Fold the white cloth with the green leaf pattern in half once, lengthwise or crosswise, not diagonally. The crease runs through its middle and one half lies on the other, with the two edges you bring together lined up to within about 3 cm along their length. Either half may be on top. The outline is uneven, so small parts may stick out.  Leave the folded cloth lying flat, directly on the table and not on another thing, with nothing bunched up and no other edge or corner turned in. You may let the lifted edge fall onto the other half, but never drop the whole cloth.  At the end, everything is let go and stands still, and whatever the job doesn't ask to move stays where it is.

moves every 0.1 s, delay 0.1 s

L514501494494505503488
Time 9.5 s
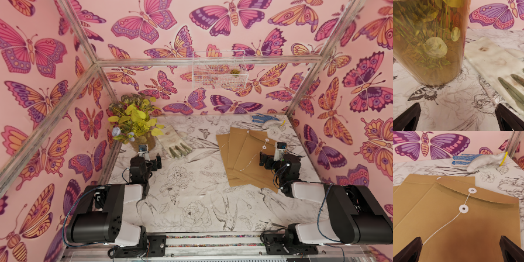C550 R594683360505543590600504493095 L433683361491541591600503508095

L528502488489509506488
L525500489490509505493
L526498490489510507488
L526501490485510509488
L533502489482513511482
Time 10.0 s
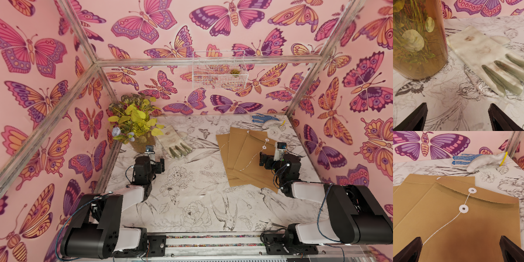C550 R594683360505543590600504493095 L443684356500552585600508496073

L535501488481514511488
L530504488480514512483
L527507487478514512489
L526508490478514513494
L525510491478514513500
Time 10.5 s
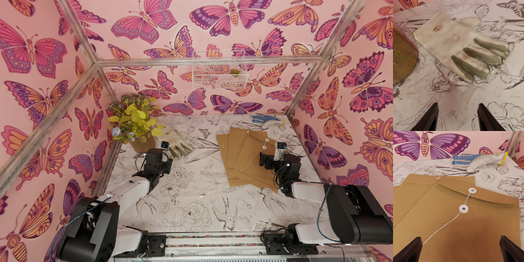C550 R594683360505543590600504493095 L458682355509569572595516473051

L523514492477515513500
L521513493477515513500
L519510497477516513500
L519509498477517512500
L518509499477517512500
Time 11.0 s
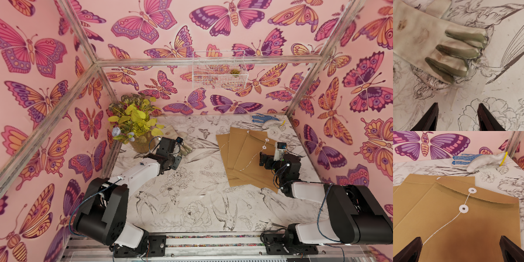C550 R594683360505543590600504493095 L468685358509585551586520452051

L516510499476517511500
L515510500476518511500
L513509502476518511500
L510508502476518511500
L507508500478516510500
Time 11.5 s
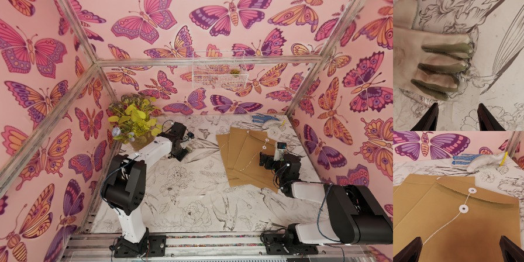C550 R594683360505543590600504493095 L475687366505596529572517433051

L504507495480514508500
L501506491482512507500
L500505491484510506500
L500504493486509505500
L500504494487507504500
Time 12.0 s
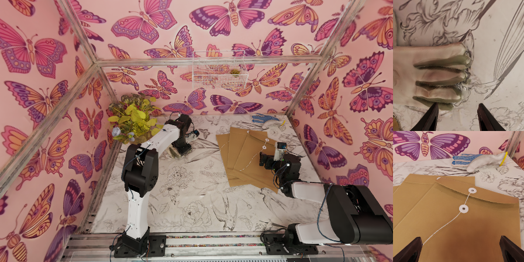C550 R594683360505543590600504493095 L477688370500599515563512423051

L500504494488507504500
L500504494488506504500
L499504493489506503500
L498503491490504502500
L497502488492503502500
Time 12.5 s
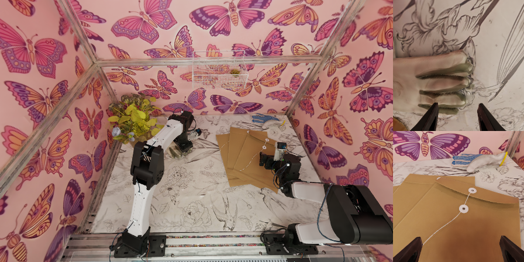C550 R594683360505543590600504493095 L478689373497600508557508418051

L499502488493502501500
L499502490494502501500
L499501491495501500500
L500501492495501500500
L500502492495501500500
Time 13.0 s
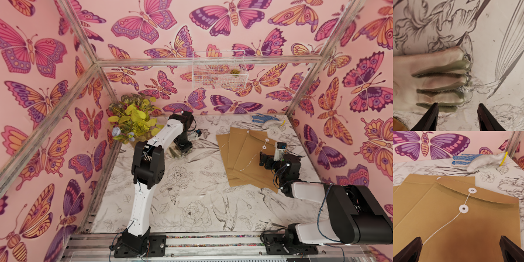C550 R594683360505543590600504493095 L478689372497600506556507417051

L500501492496501500500
L500502493496501500500
L500502493496501500500
L500502492496501500500
L500502492496501500500
L500502493496501500500
L500502493496501500500
L500502493496501500500
L500502493496501500500
L500502493496501500500
L500502493496501500500
L500501494496501500500
L500501496
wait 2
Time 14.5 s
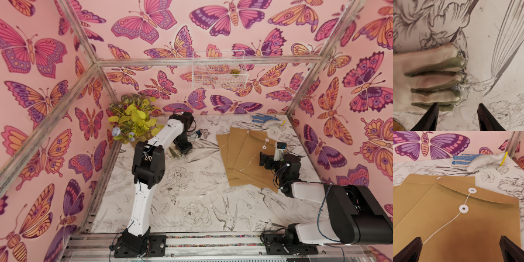C550 R594683360505543590600504493095 L477689370497600502555503417051

hold
hold
hold
L501509501
L501518500
L501526500
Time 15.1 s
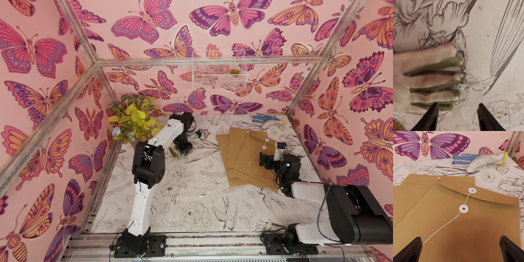C550 R594683360505543590600504493095 L478690370497600502555503417051

L500530499
L501524501
L501520502
L501516503
L501515502
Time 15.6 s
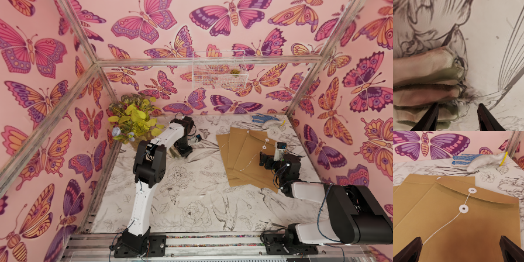C550 R594683360505543590600504493095 L477698370497600501555503417051

L500515501
L500514500
L499516499
L500519499
L500521499
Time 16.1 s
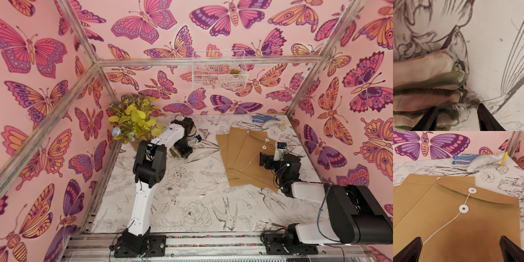C550 R594683360505543590600504493095 L477699370497600501555503417051

L500520499
L499520499
L499519499500500501460
L499519499500500501460
L504519494498500499468
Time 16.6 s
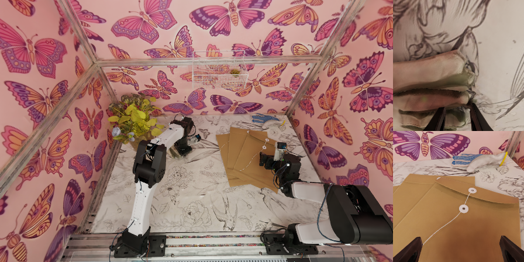C550 R594683360505543590600504493095 L477698371496600505555506417014

L501522493497500500486
L500522493497500500492
L500522494497500500492
L499522494497500500492
L500521494497500500492
L500521494497500500492
L500521494497500500492
L499521494497500500492
L499521494497500500492
L499521494497500500492
L500521494497500500492
L500521494497500500492
L500505497497500500492
L500490500497500501492
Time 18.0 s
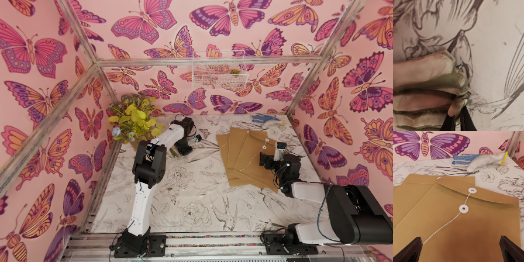C550 R594683360505543590600504493095 L478699371497600504555505417008

L507481489497500500492
L513473478
L517471464
L520465459
L520462462502498498492
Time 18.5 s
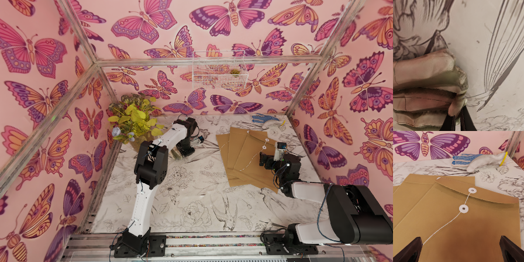C550 R594683360505543590600504493095 L482695364495600499552502415008

L519464464502497498492
L517470463501496499492
L517474460501496499492
L510479470501496499492
L510477471501495499492
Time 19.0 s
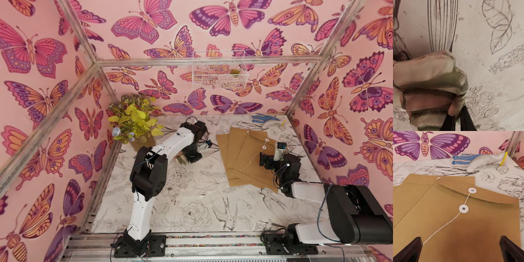C550 R594683360505543590600504493095 L491686350496600500551502414008

L512476470502495499492
L514474463501496499492
L510478470502497499492
L511476470502496499492
L510476469501495499492
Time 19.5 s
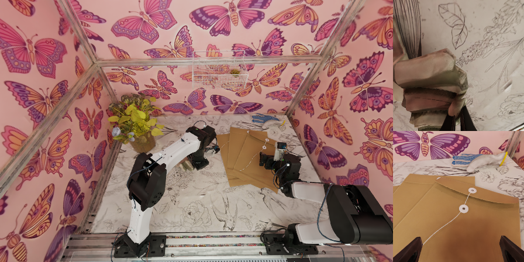C550 R594683360505543590600504493095 L498680339497600500551502414008

L512474464501495499492
L508478471501496499492
L508477470501496499492
L506479472501496500492
L506479472501496500492
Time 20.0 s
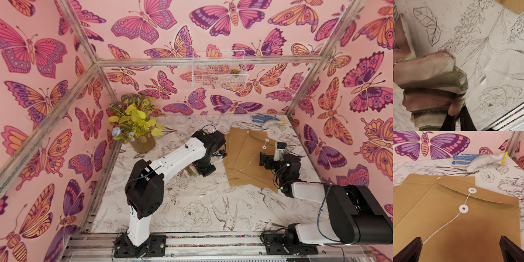C550 R594683360505543590600504493095 L504675329497600499552501415008

L506478474502496499492
L502480484502496498492
L501480488502496498492
L502481489503496498492
L503481490503497498492
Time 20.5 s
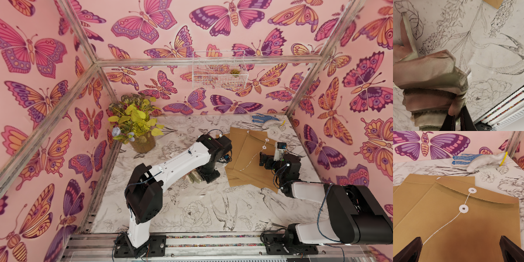C550 R594683360505543590600504493095 L506672322495600498553500415008

L503482490503497498492
L502481491503497497492
L501482492503497497492
L501481491503497497492
L502481492504498497492
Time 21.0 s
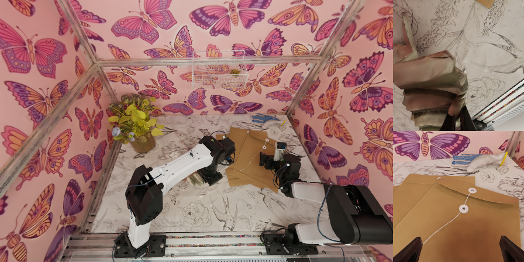C550 R594683360505543590600504493095 L508671319495600497553500415008

L501482494504498497492
L499484497504498497492
L498485499503497497492
L497486499503497497492
L497486500503498497492
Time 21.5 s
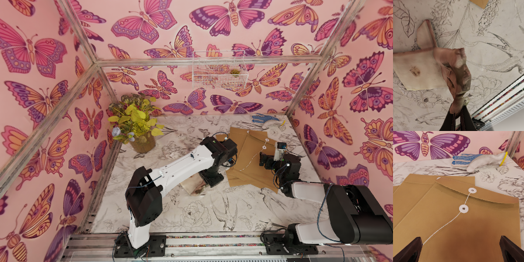C550 R594683360505543590600504493095 L509670317495600498553500415008

L498486500503498497492
L498486499503498497492
L498486499503498497492
L498487499503498497492
L498487500504498497492
L498487499504498497492
L498487500503498497492
L498487500503498497492
L498487500503498497492
L498487500503498497492
L498487500503498497492
L498488500503498498492
L499490499503499498492
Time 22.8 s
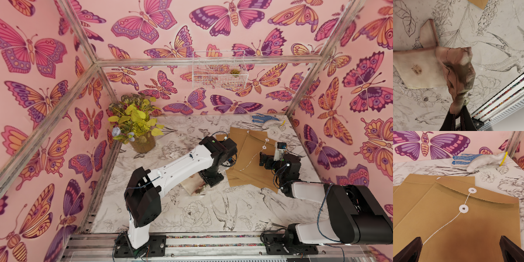C550 R594683360505543590600504493095 L509668317496600498554500416008

L499491500503499498492
L498491500503498498492
L498492501503498498492
L498492501503499498492
L498493500502499499492
L498493500
L498493500
L498493501502499499492
L499493501503499499492
L499493501503499499492
L499493501503499498492
L499493501502499498492
L499493501
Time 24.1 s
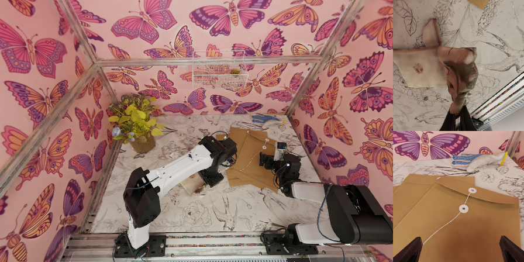C550 R594683360505543590600504493095 L509667317497600498554501416008

L499495501
L499495501
L499495501
L493483509
L487472518500499498492
L480472529499500497492
L474482534497500499492
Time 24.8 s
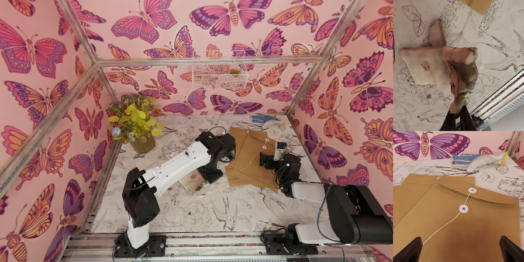C550 R594683360505543590600504493095 L507659322502600501556500417008

L472497530495502502492
L475510529494504502492
L476517529494505501492
L477519530494505500492
L480523531494504499492
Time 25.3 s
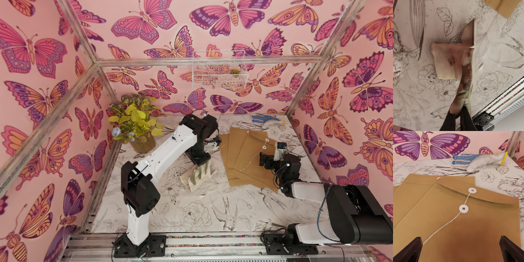C550 R594683360505543590600504493095 L496659336502600497558496418008

L482528530493504497492
L484531528492504496492
L486535528491504494492
L489538527491504492492
L492535523492504492492
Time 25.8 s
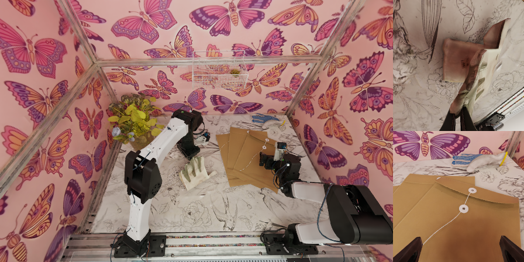C550 R594683360505543590600504493095 L488668346505599487557487419008

L492536523492504491492
L492536524492504491492
L495528519494503493492
L493528518494503494492
L493526517494503494492
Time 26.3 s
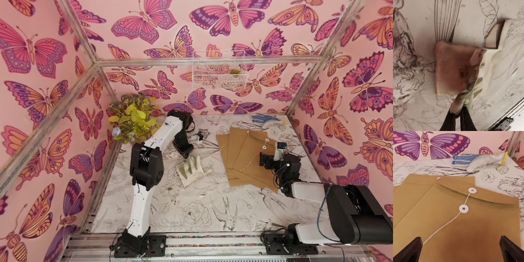C550 R594683360505543590600504493095 L482680355512597478555475421008

L496520512495503495492
L496516504495502497492
L498509496496502498521
L500505495497501498521
L501505495496501499516
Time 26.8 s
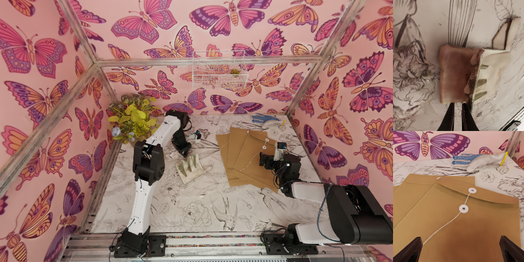C550 R594683360505543590600504493095 L481685359515596476553471420019

L501505495496501499500
L500505495497501499500
L500506495497501499500
L501490495502501502524
L502474494507501506524
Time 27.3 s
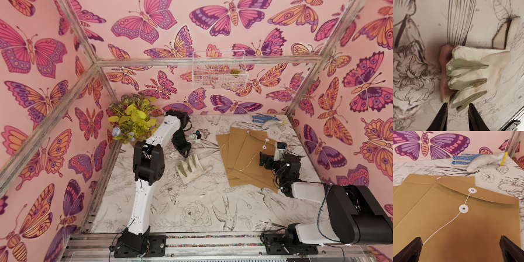C550 R594683360505543590600504493095 L481685359515596476553471420033

L503458490513500510513
L505443486518500513500
L506444482519499513500
L504454480517498514500
L497478486510497511500
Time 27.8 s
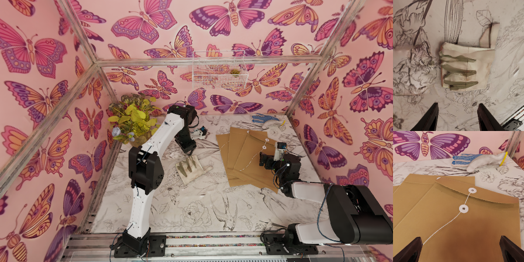C550 R594683360505543590600504493095 L486665355505600497552495415051

L493495494504496509500
L492504499501496506500
L491505501500496505500
L493505500500498503500
L494505500499498503500
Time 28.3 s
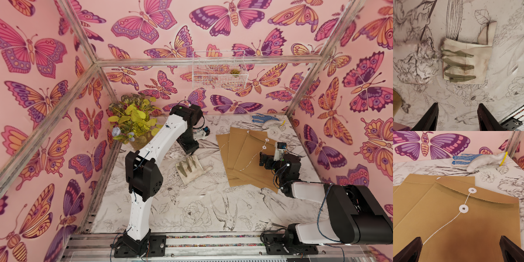C550 R594683360505543590600504493095 L486663353500600501553501415051

L494505500499498503500
L494504500
L495504501
L495504501
L495504501
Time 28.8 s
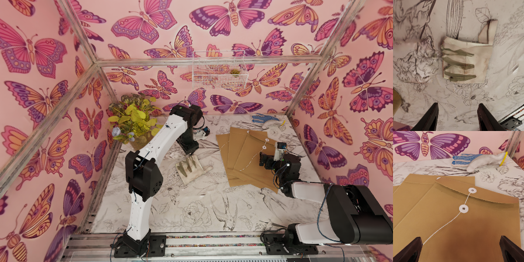C550 R594683360505543590600504493095 L486663353499600501554501416051

L496504501
L495504501
L496504501
L496504501
L496504501
L496504501
L496504501
L496504501
L497504501
L497504500
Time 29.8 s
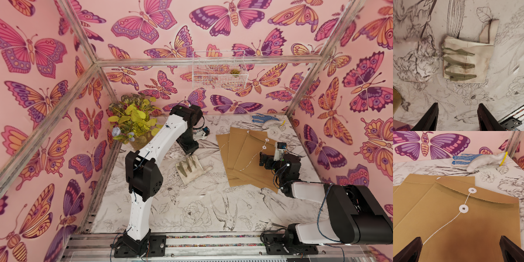C550 R594683360505543590600504493095 L486663353498600501554502416051

L498504500
L498504500
L498504500
L498504500
L498504500
L498504500
L499503500
L500503500
L501502500
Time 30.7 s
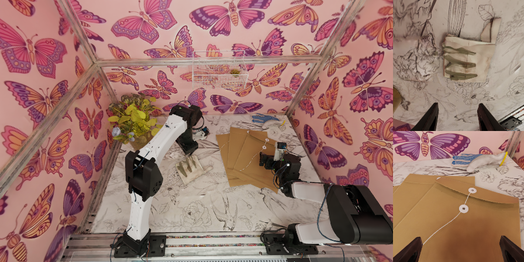C550 R594683360505543590600504493095 L485663353498600501555502416051

L500502500
hold
hold
hold
hold
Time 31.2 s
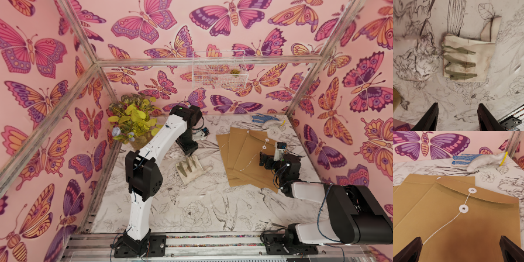C550 R594683360505543590600504493095 L485664353497600500555501416051

hold
hold
hold
hold
hold
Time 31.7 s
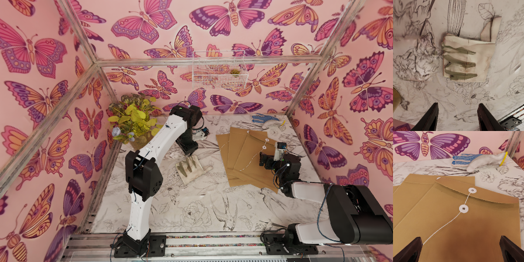C550 R594683360505543590600504493095 L485664353497600500555502416051

done
